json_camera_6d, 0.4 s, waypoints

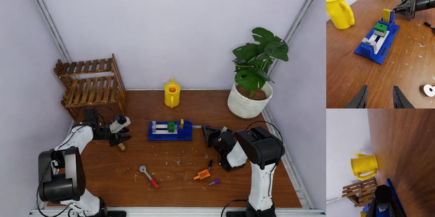R 224 108 982, -36 -54 76, 2 81 58, 19. L -168 121 871, 77 10 63, 39 71 -59, 37. Camera 882, -1 -63 -78
{"right": {"position": [0.224, 0.108, 0.982], "rotation": [0.932, -0.223, 0.286, 0.016, 0.813, 0.581], "gripper": 0.019}, "left": {"position": [-0.168, 0.121, 0.871], "rotation": [0.504, -0.695, -0.513, 0.386, 0.712, -0.586], "gripper": 0.037}}

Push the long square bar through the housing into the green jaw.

{"right": {"position": [0.220, 0.107, 0.982], "rotation": [0.931, -0.228, 0.284, 0.019, 0.810, 0.587], "gripper": 0.017}, "left": {"position": [-0.168, 0.121, 0.871], "rotation": [0.504, -0.695, -0.512, 0.388, 0.712, -0.586], "gripper": 0.036}}
